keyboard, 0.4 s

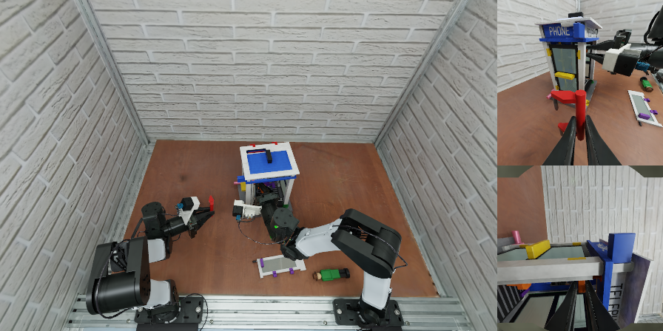R 40 700 470, -31 -6 95, 4 -100 -5, 11. L -128 758 398, 85 13 50, 51 0 -86, 11. Camera 897, 1 78 62, 100 -1 0

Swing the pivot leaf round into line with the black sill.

R> x1 L> x11
